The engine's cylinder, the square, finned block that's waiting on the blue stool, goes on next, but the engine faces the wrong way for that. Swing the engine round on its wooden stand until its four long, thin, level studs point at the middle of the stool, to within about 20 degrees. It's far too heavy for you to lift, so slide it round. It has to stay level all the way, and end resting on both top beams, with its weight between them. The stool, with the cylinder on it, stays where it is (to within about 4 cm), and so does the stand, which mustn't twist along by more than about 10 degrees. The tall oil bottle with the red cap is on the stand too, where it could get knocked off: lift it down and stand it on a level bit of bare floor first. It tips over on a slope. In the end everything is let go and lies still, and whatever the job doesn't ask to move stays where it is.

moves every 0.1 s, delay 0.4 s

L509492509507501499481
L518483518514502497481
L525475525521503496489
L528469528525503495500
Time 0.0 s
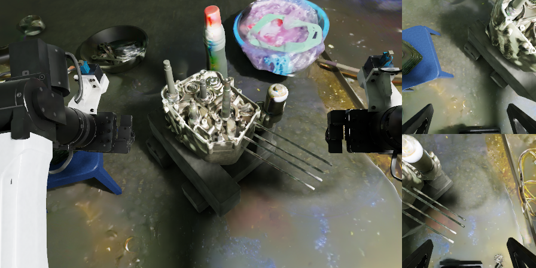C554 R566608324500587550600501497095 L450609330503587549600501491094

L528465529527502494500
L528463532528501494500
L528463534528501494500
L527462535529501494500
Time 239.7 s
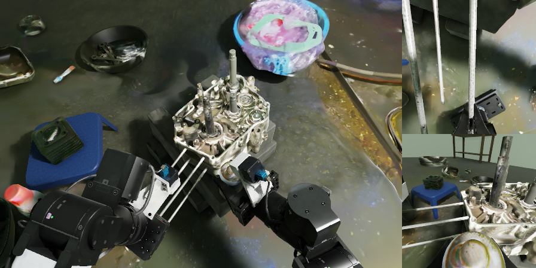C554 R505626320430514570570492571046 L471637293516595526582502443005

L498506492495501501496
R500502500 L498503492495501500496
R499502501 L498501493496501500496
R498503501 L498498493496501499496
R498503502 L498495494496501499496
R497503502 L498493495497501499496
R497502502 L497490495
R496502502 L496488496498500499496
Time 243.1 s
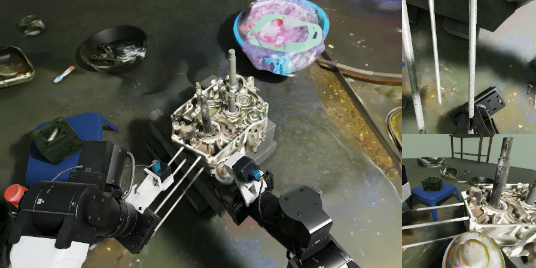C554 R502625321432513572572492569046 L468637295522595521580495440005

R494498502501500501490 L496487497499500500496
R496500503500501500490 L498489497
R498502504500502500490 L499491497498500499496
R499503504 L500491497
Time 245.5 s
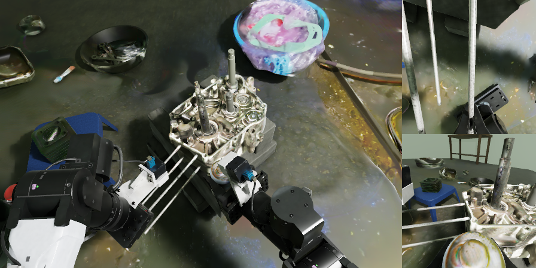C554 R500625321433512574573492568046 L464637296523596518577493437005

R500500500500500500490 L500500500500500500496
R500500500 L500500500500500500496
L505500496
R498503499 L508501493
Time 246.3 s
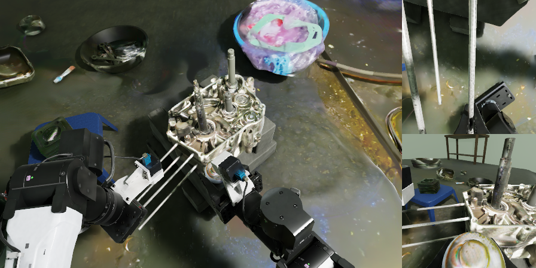C554 R498625322435512575575492566046 L462637298520596518576496435005

R497503500 L527503480496499492496
R497501500 L530503477495500489496
R497500501 L533504475494500487496
R497500501 L537504473493501485496
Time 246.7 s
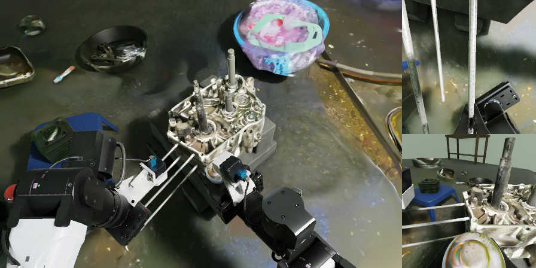C554 R499625322435512575574492566046 L462637298512597522576505436005

R496500501 L535504474491502483496
R500500499 L533504475490502482496
L533504476489503481496
L533504476489503481496
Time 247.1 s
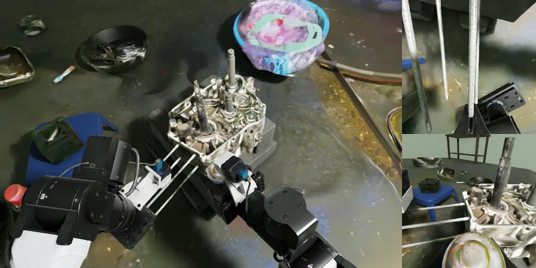C554 R499625321435513575574492566046 L463637297504596527577514438005

R498503500 L532504476489503481496
R498502501 L532504476489503481496
R498502500 L532504476489503481496
R497502500 L528502478490503481496
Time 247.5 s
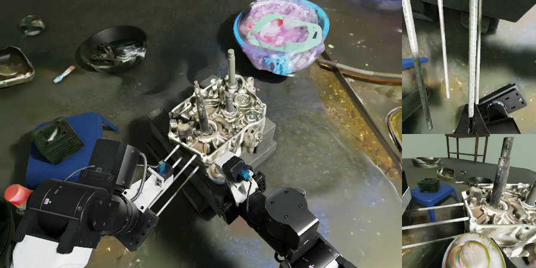C554 R500625321435513575574492566046 L463637297503596528577515439005

R497503500 L524500480490503481496
R497504501 L521498482491502481496
R497503501 L518496484491502482496
R497502500 L514494486492502484496
R497502500 L510492488494502487496
R497502500 L507491490495501489496
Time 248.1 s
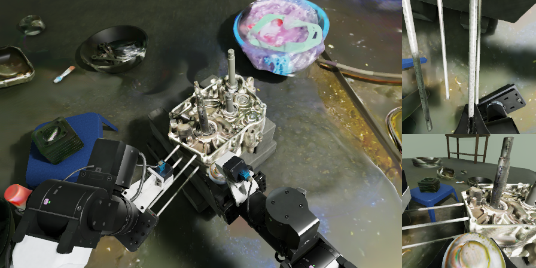C554 R500625321435513575574492566046 L463637297505596527578513438005

R497502500 L505489491496500492496
R497502500500500500490 L503488493498500494496
R498503500 L500487494499499495496
R497503500 L498486495500499496496
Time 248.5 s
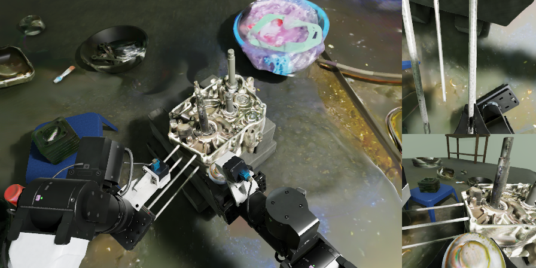C554 R500625321435512575574492566046 L464637297514596524578504437005

R497503500 L495484497
R497503500 L495484497
R498503500 L495485497
R498503500 L495485497503498501496
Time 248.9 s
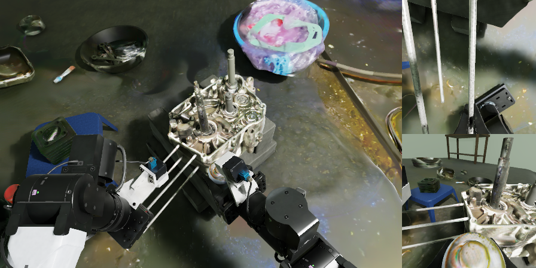C554 R500625321435512575574492566046 L464637297518596522578500437005

R498503500 L496485496503498502496
R498503500 L496485496503498502496
R498503500 L495485496503498502496
R498503500 L495485496503498502496
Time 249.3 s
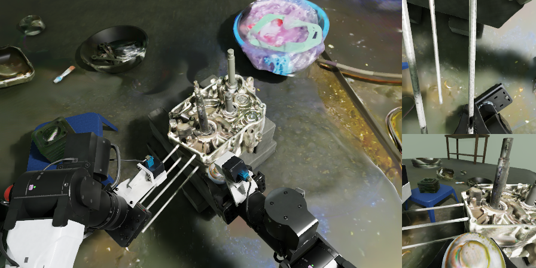C554 R499625322435512575575492566046 L464636297521596520577496437005

R498503500 L496485496503498502496
R498503500 L496485496503498502496
R498503500 L495485496503498502496
R498503500 L495485496503498502496
R498503500 L496485496503498502496
R498503500 L496485496503498502496
R498504500 L495485496503498502496
R496502500 L494485497503498502496
R494501500 L494484498503498502496
R493500500500499501490 L493484498503499502496
R491499499501498501490 L492484498503499502496
R490498499 L492484498503499502496
R489497499501497501490 L491484498503499502496
R489497499501497501490 L492483498503499502496
R488497499501497501490 L491483498503499502496
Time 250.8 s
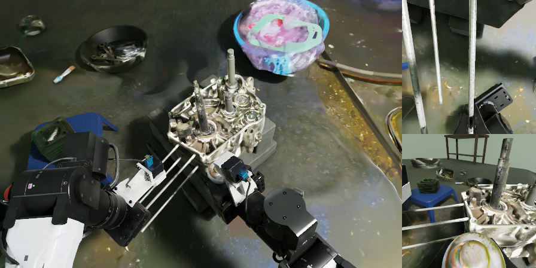C554 R499625322435512575575492565046 L463636297521596520577496436005

R488497499 L491483499503499502496
R487497499501498501490 L490483499503499503496
R487497500 L489483500504499503496
R486497500 L488483501504500504496
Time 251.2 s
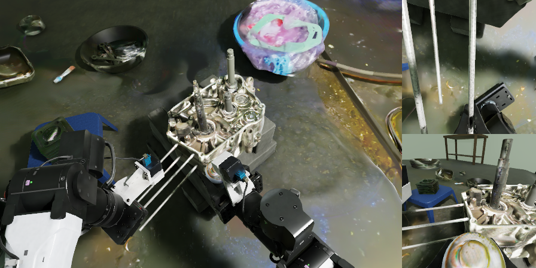C554 R498625322436511576576492565046 L462636298522596519576496435005

R486497500500498501490 L488482502504500504496
R485497500 L487482503504501505496
R485497500499498501490 L486482503505501505496
R484498500 L486483503505501505496
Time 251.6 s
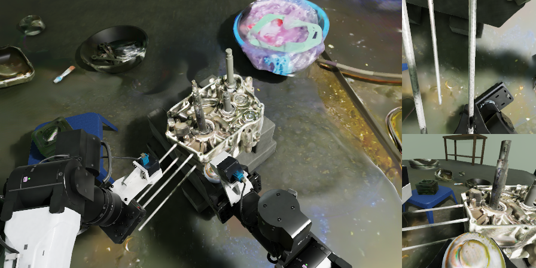C554 R498625322437511577576492564046 L462636298524596518576493435005

R484498501499498501490 L486483503505501505496
R484498501 L486484503505501505496
R500500500500500500490 L500500500500500500496
L500500500
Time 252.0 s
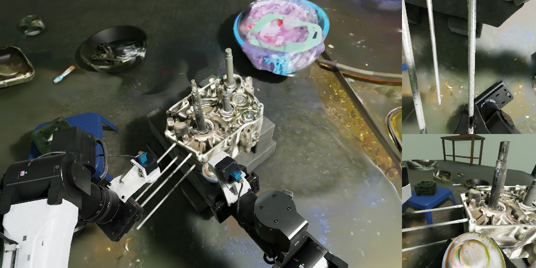C554 R497625322439510578578492562046 L461636298525595516575492434005

R504500498 L503498497
R502503498 L507497494
R501504498 L506497494
R499503499 L504498495
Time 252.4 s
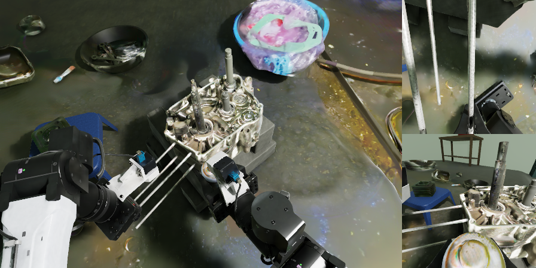C554 R497625323439510579579492561046 L460636299526595516574491434005

R499503499 L503498495
R499502499 L503498495
R499503500 L502495496501499500496
R499503501499500499490 L500492496502498501496
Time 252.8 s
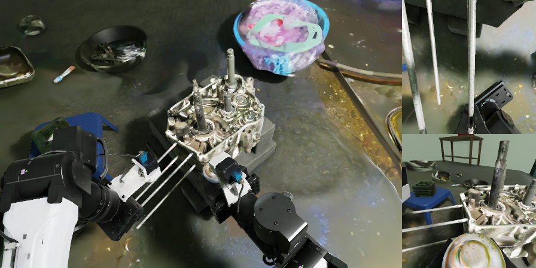C554 R497625322439509579579492561046 L461636298524596516575492434005

R498503502 L498490496503498502496
R499503502 L497488497504498502496
R499502503500501500490 L496485497505497503496
R499501503 L495482497506497504496
R499501503 L495483497506498504496
R499501503 L495483497506498503496
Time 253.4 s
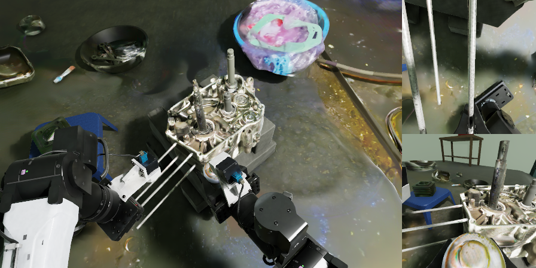C554 R497625322439510579579493561046 L461636298524596516575492434005

R499501503 L496483497505498503496
R499501503 L496483497505498503496
R499501503 L496483497505498503496
R499501503 L496483497505498503496
R500501503 L496483497505498503496
R500501503 L495483497505498503496
R499501503 L496483497505498503496
R499501503 L496483497505498503496
R499501503 L496483497505498503496
R499501503 L496483497506498503496
R499501503 L496483497505498503496
R498501503 L492480504509498505496
R497501503500501501490 L489478511512498506496
R497500503 L485475517515497507496
R497500504 L481472524518497509496
R496500504500503501490 L478469530521497510496
R495501504500503502490 L474466535523497512496
R494501504500503501490 L474466535522498512496
R494501504 L474467535522498511496
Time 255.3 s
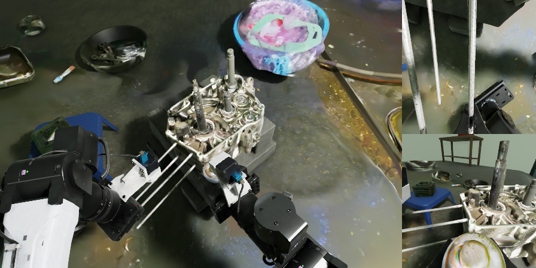C554 R497625322439509579579492561046 L461636298523596516575493434005

R494501504 L474467535521498511496
R494502504499502501490 L474467535521498511496
R493502504 L473468535521498512496
R493502504 L472468535521498512496
